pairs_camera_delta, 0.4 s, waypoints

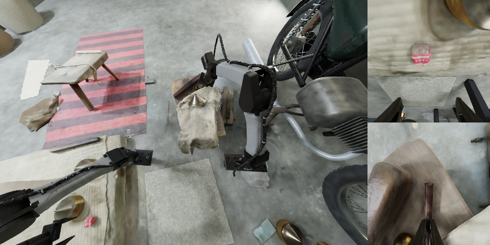R 143 -275 739, -6 -4 100, 93 35 7, 8. L -534 504 493, 29 32 90, -24 -89 39, 70. Camera 884, -3 -40 -92

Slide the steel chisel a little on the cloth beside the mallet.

R: position x=-6 y=-4 z=+2 rotation rx=+1.6 ry=-1.0 rz=+0.4 grip=-8 | L: position x=+0 y=+0 z=+0 grip=+1
